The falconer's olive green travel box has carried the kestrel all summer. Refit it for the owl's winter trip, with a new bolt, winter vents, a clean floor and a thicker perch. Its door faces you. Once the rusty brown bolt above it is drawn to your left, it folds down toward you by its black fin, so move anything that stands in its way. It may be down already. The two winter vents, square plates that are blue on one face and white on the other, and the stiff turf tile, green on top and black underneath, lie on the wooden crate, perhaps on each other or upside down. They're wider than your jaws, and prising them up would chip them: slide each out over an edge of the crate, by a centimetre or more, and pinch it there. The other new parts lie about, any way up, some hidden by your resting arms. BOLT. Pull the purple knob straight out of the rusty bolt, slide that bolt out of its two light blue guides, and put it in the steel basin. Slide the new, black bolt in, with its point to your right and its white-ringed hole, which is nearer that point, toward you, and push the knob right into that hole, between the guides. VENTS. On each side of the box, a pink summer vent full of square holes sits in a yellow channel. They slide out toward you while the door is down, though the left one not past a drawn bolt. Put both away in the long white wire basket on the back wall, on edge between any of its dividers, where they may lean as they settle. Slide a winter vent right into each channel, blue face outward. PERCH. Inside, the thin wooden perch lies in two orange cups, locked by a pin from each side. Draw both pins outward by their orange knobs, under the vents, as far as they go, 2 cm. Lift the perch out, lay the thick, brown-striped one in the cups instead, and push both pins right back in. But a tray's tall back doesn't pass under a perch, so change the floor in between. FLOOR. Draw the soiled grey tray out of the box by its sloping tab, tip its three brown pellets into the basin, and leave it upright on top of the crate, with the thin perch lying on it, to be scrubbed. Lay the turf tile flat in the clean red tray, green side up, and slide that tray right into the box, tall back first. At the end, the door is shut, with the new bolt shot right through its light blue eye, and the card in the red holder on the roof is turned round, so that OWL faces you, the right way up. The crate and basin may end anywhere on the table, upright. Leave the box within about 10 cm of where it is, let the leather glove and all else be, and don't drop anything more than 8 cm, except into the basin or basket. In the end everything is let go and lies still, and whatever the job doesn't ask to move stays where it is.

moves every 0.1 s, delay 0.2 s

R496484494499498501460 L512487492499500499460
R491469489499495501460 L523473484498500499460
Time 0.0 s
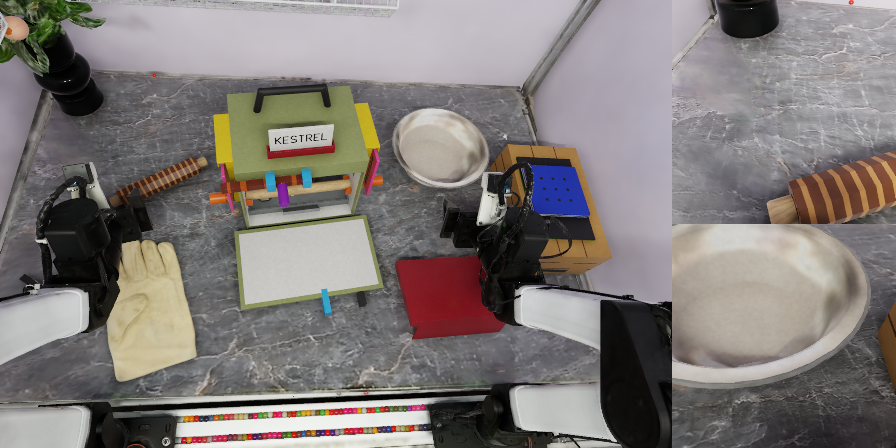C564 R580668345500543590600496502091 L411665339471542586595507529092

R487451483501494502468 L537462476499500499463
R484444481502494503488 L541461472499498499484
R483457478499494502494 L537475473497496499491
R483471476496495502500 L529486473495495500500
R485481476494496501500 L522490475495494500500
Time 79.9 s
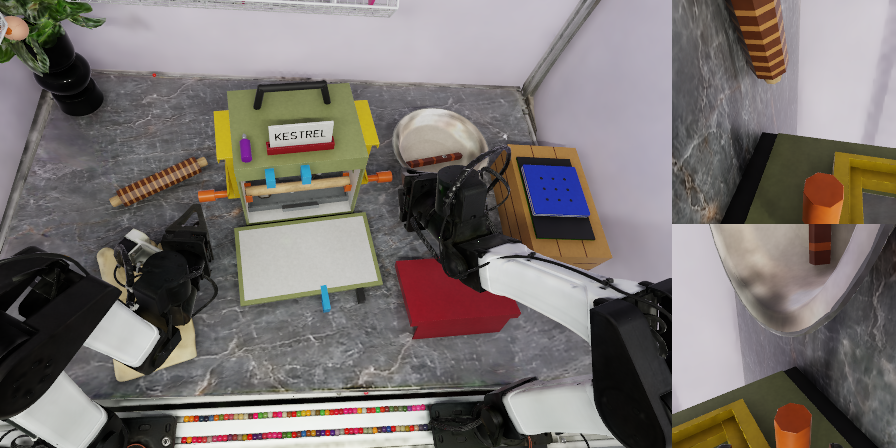C564 R545658351477551583505586449040 L452668334502523597502403523041

R539492483493517498500 L506484505506500495500
R539493483493517498500 L505485505506500495500
R540492485493516499500 L504485506506499495500
R539490487494516499500 L503487505505499496500
R539487489495516499500 L502492503503500498500
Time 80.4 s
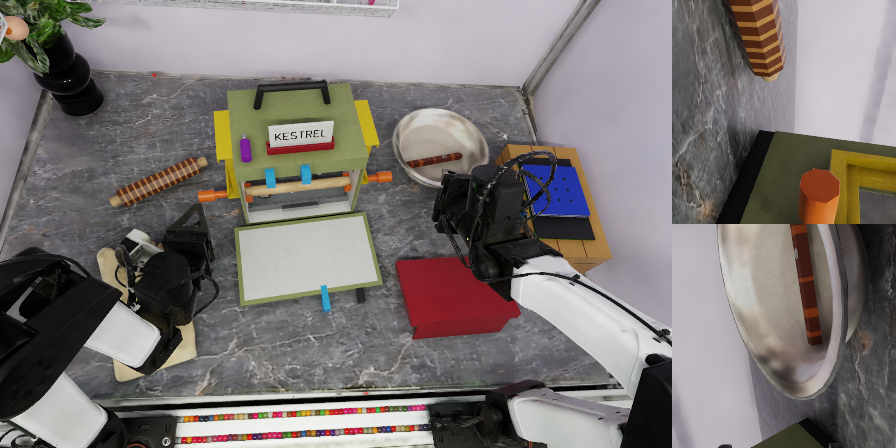C564 R560653348495554584496584446040 L453667334502522598502402522041

R538484491497516499500 L500496501
R537484492497516499500
R538485493498516499500
R539485495498517499500
R537485495499516499500 L500502500
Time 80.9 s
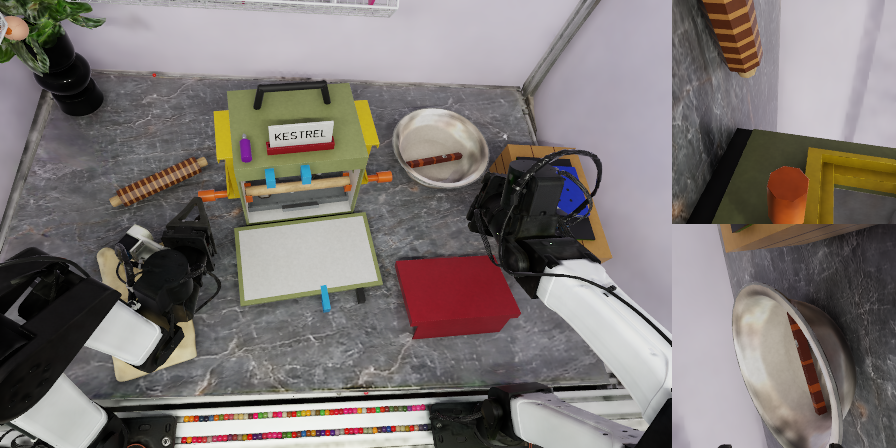C564 R580649345516558580484581444040 L454663335502517599498401517041

R537485497499517498500 L500502500
R538486499500517498500 L501502500
R535489500500516499500 L501502500
R537493502499518499500 L501502500
R538496503499520499500 L500502500
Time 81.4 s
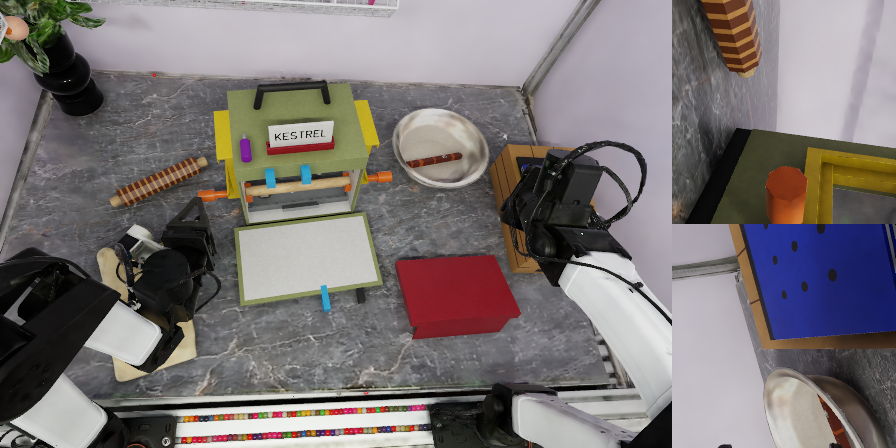C564 R597644344535557575473582450040 L454663335502517599498401517041

R531496504499517499500 L500502500
R532497504500519498500 L501502500
R531498505500520498500 L500502500
R525498505500517498500 L500502500
R521501507501517498500
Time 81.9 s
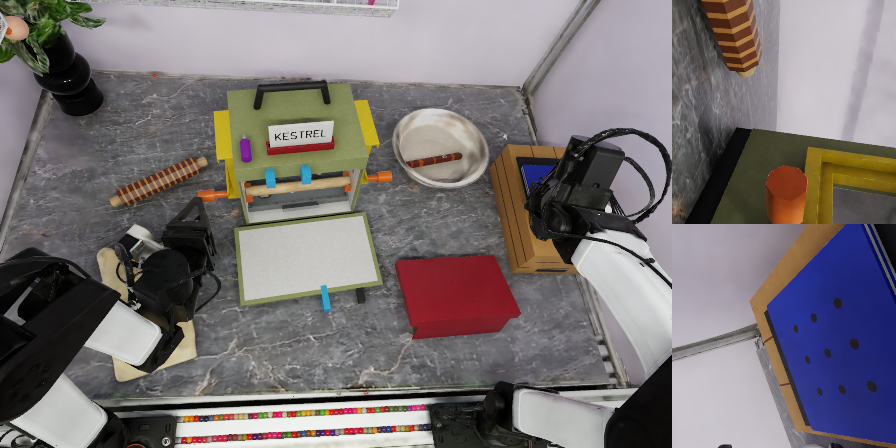C564 R612643346552556564464583457040 L454663335503517599498401517041

R517502508501516498500
R516503510501515498500
R512501508501512498500
R506501505501508499500
R501502504501505499500
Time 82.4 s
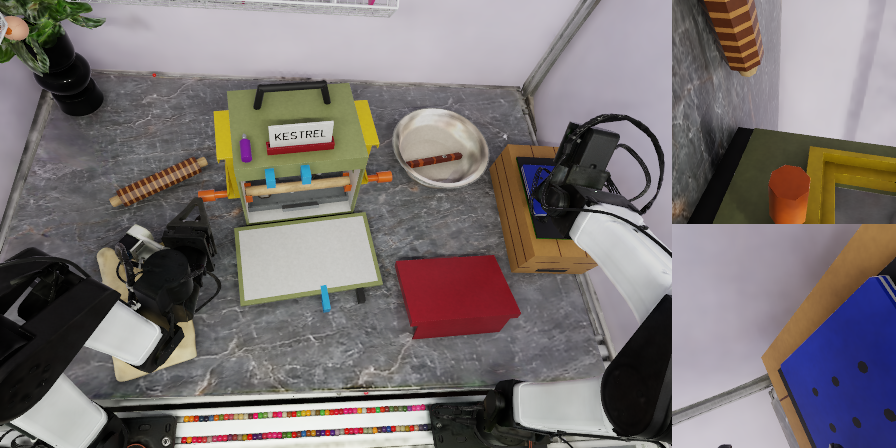C564 R620646349563556554458583463040 L454664335503517598499402517041

R499505504
R498507504
R497509504
R497511502499500499500
R496513501
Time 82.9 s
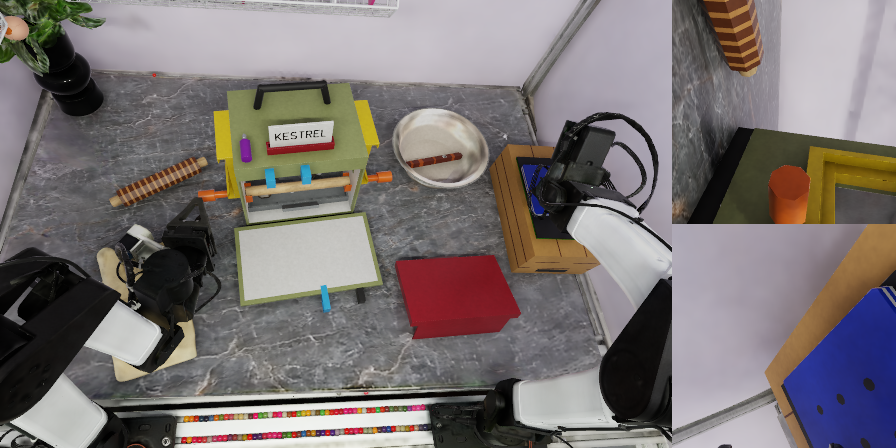C564 R623647351566555551457584467040 L454664335503517598499402517041

R496511500
R496508501
R496507501
R495507501
R495508500497500500500
